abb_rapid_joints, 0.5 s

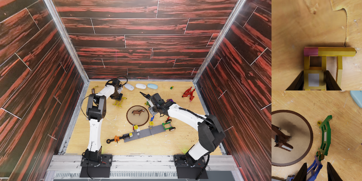R joints 38 95 66 -30 9 -2, 336 -79 122, 49 17 -85, 56 -81 16, 38. L joints -10 132 104 -48 3 9, 486 213 26, 21 -9 -97, -34 -94 1, 35. Camera -114 51 911, 62 0 -78, 0 -100 0
T_ROB_R: MoveAbsJ [38.0,94.8,65.6,-30.3,9.4,-2.0], vmax, fine, tool0;
T_ROB_R: g_MoveTo 37.5;
T_ROB_L: MoveAbsJ [-10.0,132.1,103.6,-47.6,2.7,9.1], vmax, fine, tool0;
T_ROB_L: g_MoveTo 34.7;

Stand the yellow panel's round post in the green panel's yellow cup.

T_ROB_R: MoveAbsJ [47.4,90.1,70.5,-34.1,10.5,-60.3], vmax, fine, tool0;
T_ROB_R: g_MoveTo 37.7;
T_ROB_L: MoveAbsJ [-12.8,125.0,111.9,-66.7,21.4,-16.1], vmax, fine, tool0;
T_ROB_L: g_MoveTo 20.7;
